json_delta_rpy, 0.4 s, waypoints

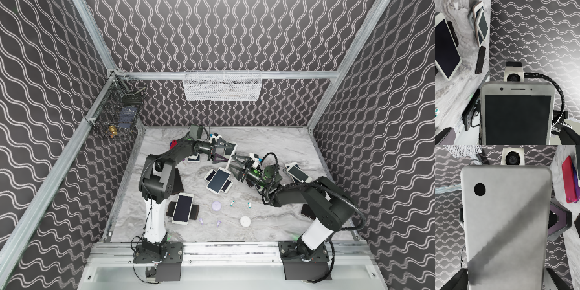R 334 -11 208, 59 81 7, -12 17 -98, 65. L 389 8 196, -16 -97 -17, 13 -19 97, 89. Camera -116 61 900, 62 -1 -78, -1 -100 0

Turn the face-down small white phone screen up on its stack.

{"right": {"position": {"x": 0.1, "y": 0.1, "z": -1.2}, "rotation": {"roll": -0.2, "pitch": 0.4, "yaw": 0.2}, "grip": 0.27}, "left": {"position": {"x": -1.0, "y": 0.5, "z": 6.2}, "rotation": {"roll": 0.4, "pitch": -0.9, "yaw": 0.6}, "grip": 1.00}}
